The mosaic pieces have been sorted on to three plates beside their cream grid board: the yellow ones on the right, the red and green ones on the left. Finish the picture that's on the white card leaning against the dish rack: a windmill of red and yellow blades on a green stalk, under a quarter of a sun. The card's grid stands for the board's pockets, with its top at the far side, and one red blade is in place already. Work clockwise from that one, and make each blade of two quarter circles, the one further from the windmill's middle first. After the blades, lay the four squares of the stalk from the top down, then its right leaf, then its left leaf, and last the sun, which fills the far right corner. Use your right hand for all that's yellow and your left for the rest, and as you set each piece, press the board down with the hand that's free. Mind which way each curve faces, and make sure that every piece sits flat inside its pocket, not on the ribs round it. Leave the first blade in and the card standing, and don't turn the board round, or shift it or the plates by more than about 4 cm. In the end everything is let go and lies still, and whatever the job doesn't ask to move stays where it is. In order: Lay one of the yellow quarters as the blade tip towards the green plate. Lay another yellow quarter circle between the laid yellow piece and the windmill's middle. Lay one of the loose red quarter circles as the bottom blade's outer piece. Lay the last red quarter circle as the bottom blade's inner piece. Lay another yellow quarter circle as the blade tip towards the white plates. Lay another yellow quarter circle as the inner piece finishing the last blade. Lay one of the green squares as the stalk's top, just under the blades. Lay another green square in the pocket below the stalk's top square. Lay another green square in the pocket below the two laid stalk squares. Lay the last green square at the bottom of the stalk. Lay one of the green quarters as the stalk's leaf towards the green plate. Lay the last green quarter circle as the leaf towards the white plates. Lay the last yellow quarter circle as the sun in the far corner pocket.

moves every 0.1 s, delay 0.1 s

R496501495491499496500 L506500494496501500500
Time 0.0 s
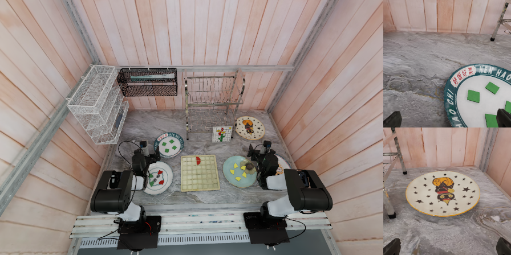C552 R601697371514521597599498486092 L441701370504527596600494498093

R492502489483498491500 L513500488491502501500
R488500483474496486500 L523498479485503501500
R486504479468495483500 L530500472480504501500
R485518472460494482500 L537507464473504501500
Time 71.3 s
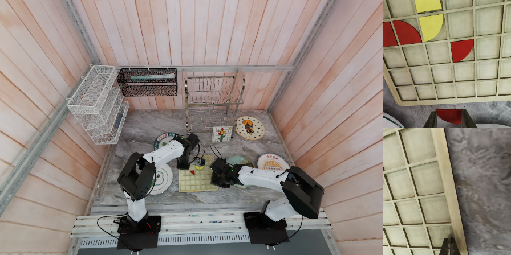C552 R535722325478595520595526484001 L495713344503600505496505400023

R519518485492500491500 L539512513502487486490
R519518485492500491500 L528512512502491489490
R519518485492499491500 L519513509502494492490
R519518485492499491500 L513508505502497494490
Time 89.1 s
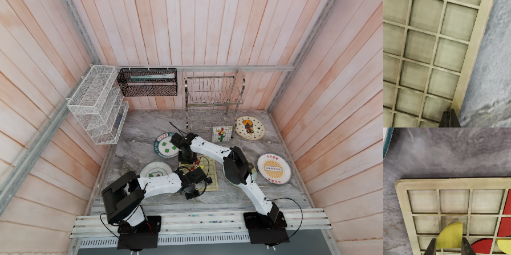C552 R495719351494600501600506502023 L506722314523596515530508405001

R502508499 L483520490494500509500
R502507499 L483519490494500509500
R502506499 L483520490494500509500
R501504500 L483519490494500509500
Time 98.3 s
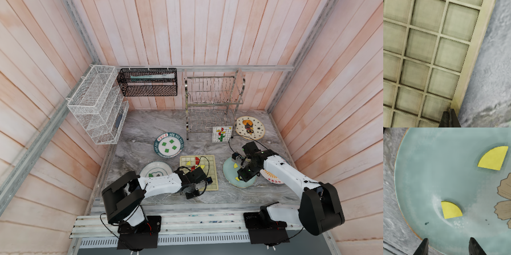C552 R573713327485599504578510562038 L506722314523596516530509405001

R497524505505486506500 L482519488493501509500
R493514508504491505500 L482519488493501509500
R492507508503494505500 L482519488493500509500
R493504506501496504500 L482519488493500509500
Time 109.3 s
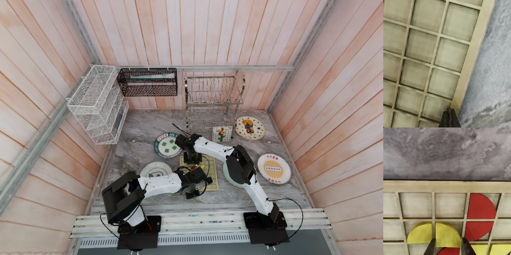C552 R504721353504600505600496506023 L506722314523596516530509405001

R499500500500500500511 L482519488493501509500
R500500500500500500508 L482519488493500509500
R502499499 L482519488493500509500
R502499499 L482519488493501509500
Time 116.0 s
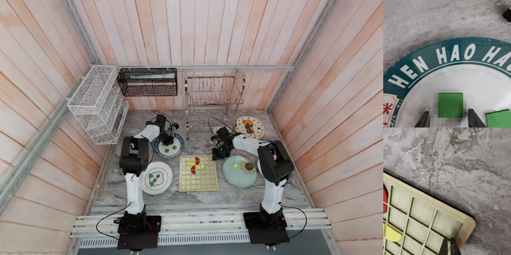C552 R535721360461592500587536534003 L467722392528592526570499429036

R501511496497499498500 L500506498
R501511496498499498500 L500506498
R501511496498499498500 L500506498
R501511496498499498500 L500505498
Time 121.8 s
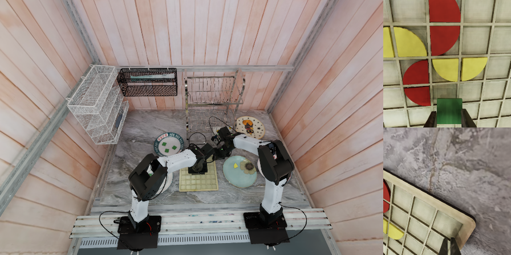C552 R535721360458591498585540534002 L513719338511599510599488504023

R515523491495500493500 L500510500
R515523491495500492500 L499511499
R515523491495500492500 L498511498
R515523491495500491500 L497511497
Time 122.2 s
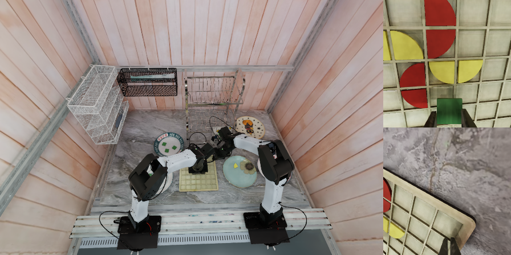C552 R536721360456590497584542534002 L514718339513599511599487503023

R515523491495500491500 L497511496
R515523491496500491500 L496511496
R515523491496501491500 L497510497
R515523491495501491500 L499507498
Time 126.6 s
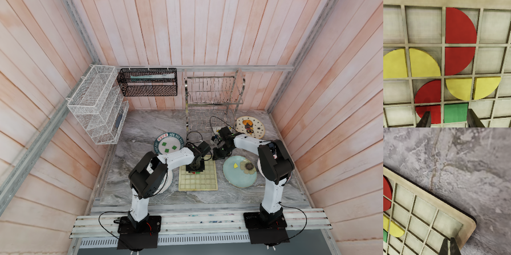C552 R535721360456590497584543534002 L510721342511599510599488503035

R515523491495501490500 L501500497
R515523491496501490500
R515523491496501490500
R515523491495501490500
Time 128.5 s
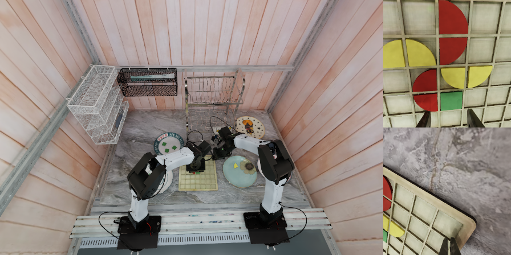C552 R535721360456590497584543534002 L511714342513599511599487500035

R515523491496501490500 L464463536505516502500
R515523491496501490500 L447480549505521504500
R515523491495501490500 L441492554505526505500
R515523491495501490500 L444501555506529504500
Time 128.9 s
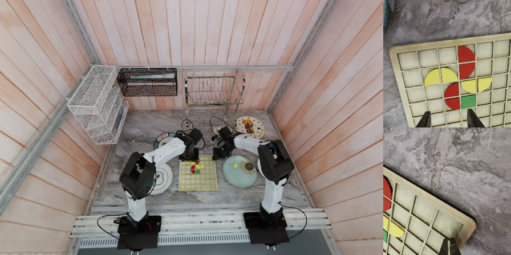C552 R535721360456590497584543534002 L495706356512598516599490487035

R515523491495501490500 L450508555507531504500
R515523491496501490500 L459518550506531504500
R515523491496501490500 L466525548506530503500
R515523491495501490500 L476528540506527502500
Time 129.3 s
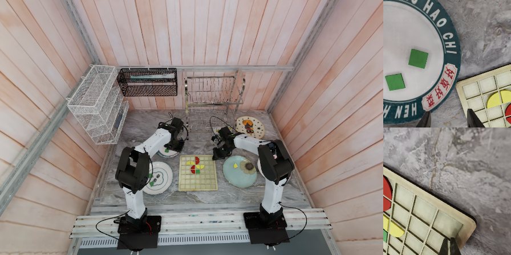C552 R535721360456590497584543534002 L477709371510598518593497463035

R515523491495501490500 L483528535507525501500
R515523491495501490500 L494527525506519500500
R515523491496501490500 L500527517504513499500
R515523491496501490500 L503522509501508498500
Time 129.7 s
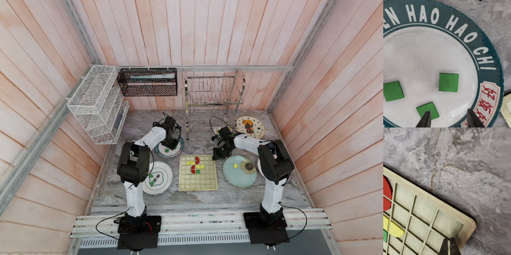C552 R535721360456590497584543534002 L472715378511597522584503446035

R515523491496501490500 L503518505499504498500
R515523491495501490500 L502513504499502497500
R515523491495501490500 L502512503498501497500
R515523491495501490500 L502512501498500497500
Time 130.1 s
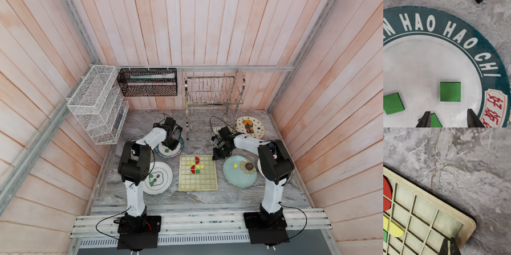C552 R535721360456590497584543534002 L472716379512597523582504443035

R515523491496501490500 L501512501497500497500
R515523491496501490500 L500511501497500498500
R515523491495501490500 L500507500
R515523491495501490500 L501502501
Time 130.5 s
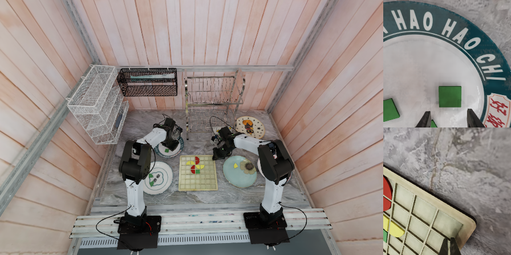C552 R535721360456590497584543534002 L472720379513597520582500443035

R515523491495501490500 L502497501
R515523491496501490500 L502497502
R515523491496501490500 L501497502
R515523491495501490500 L501497502
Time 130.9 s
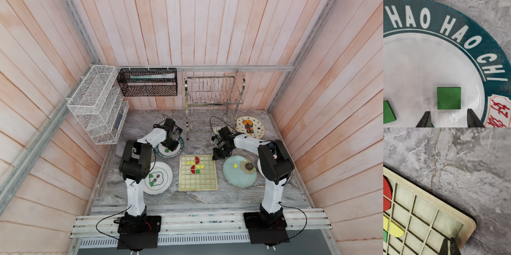C552 R535721360456590497584543534002 L472720379514597520582500443035

R515523491495501490500 L501497502
R515523491495501490500 L501497502
R515523491496501490500 L500498501
R515523491496501490500
R515523491496501490500
R515523491495501490500
R515523491495501490500 L500503499
R515523491495501490500 L501507499
R515523491496501490500 L501509499
R515523491496501490500 L500511499
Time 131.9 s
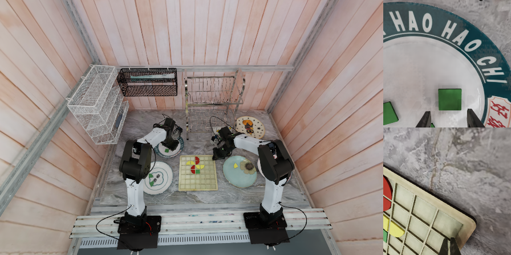C552 R535721360456590497584543534002 L473719380515597521582500443035

R515523491495501490500 L500514498
R515523491495501490500 L499516496
R515523491495501490500 L499515494
R515523491496501490500 L499513494
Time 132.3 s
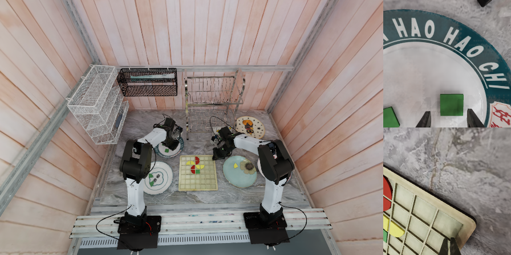C552 R535721360456590497584543534002 L473721381515596522582500443035

R515523491496501490500 L499511495
R515523491496501490500 L499511495
R515523491495501490500 L499511495
R515523491495501490500 L499509495
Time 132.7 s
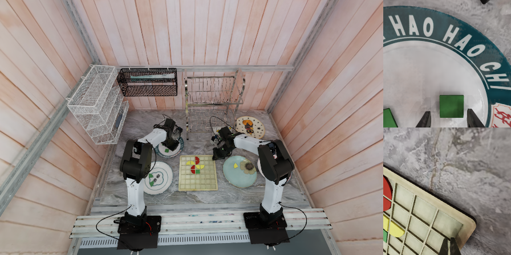C552 R535721360456590497584543534002 L473722380515597522582500443035

R515523491495501490500 L500506496
R515523491496501490500 L500503498
R515523491496501490500 L499503498
R515523491495501490500 L499503498
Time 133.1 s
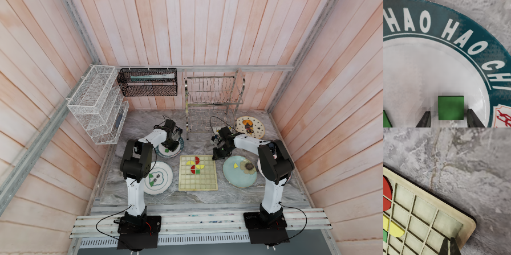C552 R535721360456590497584543534002 L473723380515597521582500443035

R515523491495501490500 L499503497
R515523491495501490500 L499503497499499500479
R515523491496501490500 L499503497499499500479
R515523491496501490500 L499503496499499500489
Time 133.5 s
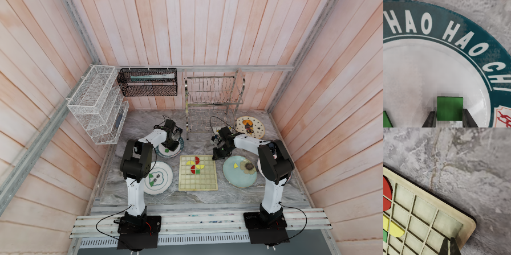C552 R535721360456590497584543534002 L473723381515596522582501443023

R515523491496501490500 L499503496499500501491
R515523491495501490500 L499503496498500501491
R515523491495501490500 L498503496498500501491
R515523491495501490500 L498493496
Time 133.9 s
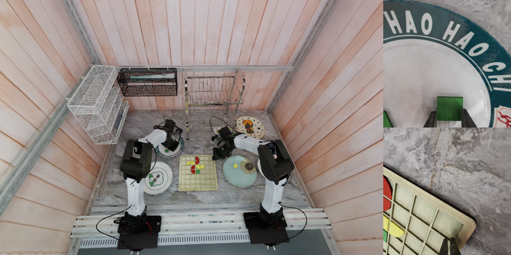C552 R535721360456590497584543534002 L473723381515596522582501443023

R515523491496501490500 L499484496
R515523491496501490500 L502470492498498500490
R515523491495501490500 L505455490498497500490
R515523491495501490500 L517446480497492499490
R515523491495501490500 L528438472497487497490
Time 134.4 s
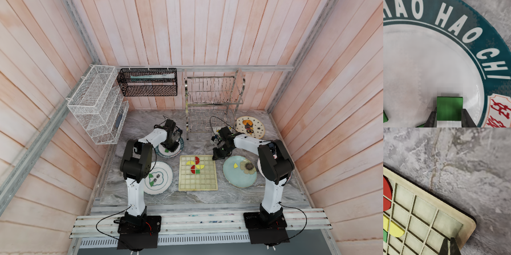C552 R535721360456590497584543534002 L473720376513598515583498445023

R515523491496501490500 L540443456496482496490
R515523491496501490500 L546453445494478496490
R515523491496501490500 L548466438492475497490
R515523491495501490500 L546478433490473498490
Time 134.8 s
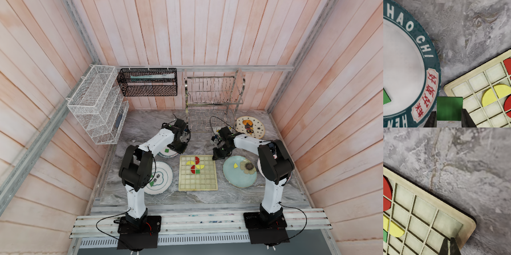C552 R535721360456590497584543534002 L490708361514598512589493456023

R515523491495501490500 L542488435490472499490
R515523491495501490500 L539492439491471499490
R515523491496501490500 L534497450493471499490
R515523491496501490500 L530501458494472499490
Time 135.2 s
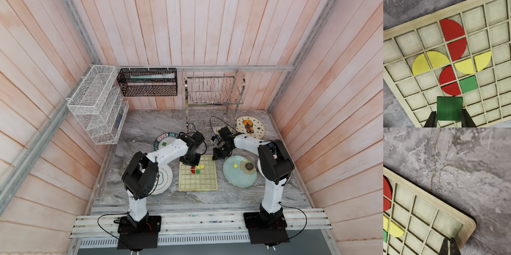C552 R535721360456590497584543534002 L506710340512599502596489476023

R515523491495501490500 L522507472495475499490
R515523491495501490500 L516514482496477499490
R515523491495501490500 L510517494498483499490
R515523491496501490500 L506519498499489499490
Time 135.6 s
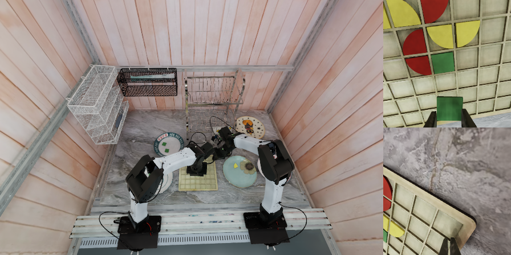C552 R535721360456590497584543534002 L511715331510599499599490495023

R515523491496501490500 L505510502501494498490
R515523491495501490500 L505501503502496498490
R515523491495501490500 L506495503502498498490
R515523491495501490500 L505494502
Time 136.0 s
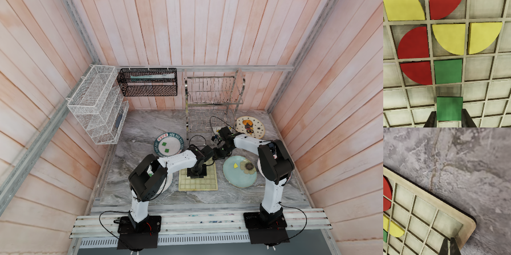C552 R535721360456590497584543534002 L512719331511599499599489500023

R515523491496501490500 L503494501
R515523491496501490500 L503494501
R515523491496501490500 L502494501
R515523491495501490500 L502494501
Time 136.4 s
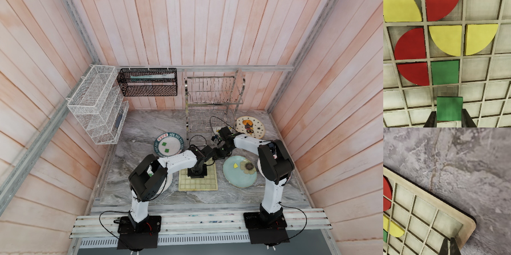C552 R535721360456590497584543534002 L512719331511599500599489501023

R515523491495501490500 L502494502
R515523491495501490500 L502494502
R515523491496501490500 L501495501
R515523491496501490500 L500497500
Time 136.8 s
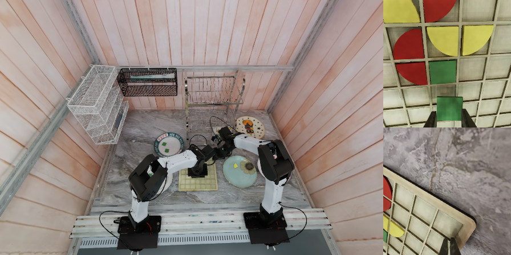C552 R535721360456590497584543534002 L513718332511599500599489501023

R515523491496501490500 L499498500
R515523491495501490500 L500498500
R515523491495501490500 L500498500
R515523491495501490500 L500498501
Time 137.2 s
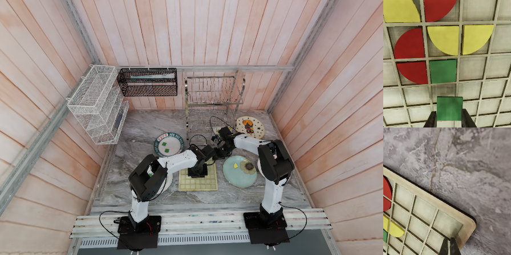C552 R535721360456590497584543534002 L513718332511599500599489501023

R515523491496501490500 L501498501
R515523491496501490500 L501498501
R515523491495501490500 L501498501
R515523491495501490500 L501498501
R515523491495501490500
R515523491496501490500 L500502500
R515523491496501490500 L500505500500499499490
R515523491495501490500 L500507500
R515523491495501490500 L500509500
R515523491495501490500 L499511499
R515523491496501490500 L498512498
R515523491496501490500 L496512497
R515523491496501490500 L496511497
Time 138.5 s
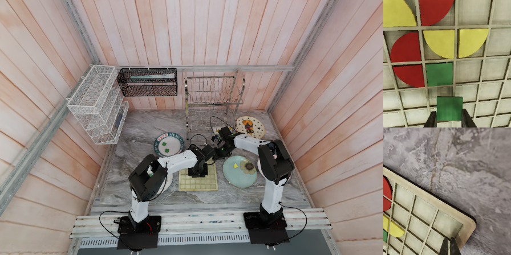C552 R535721360456590497584543534002 L513719332512599501599488501023

R515523491495501490500 L496511497
R515523491495501490500 L496510497
R515523491495501490500 L496510497
R515523491496501490500 L497508498
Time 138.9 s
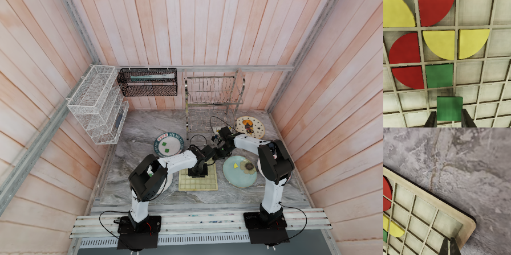C552 R535721360456590497584543534002 L513720332512599501599488501023

R515523491496501490500 L498506499
R515523491496501490500 L499504500
R515523491495501490500 L499504499
R515523491495501490500 L499504499
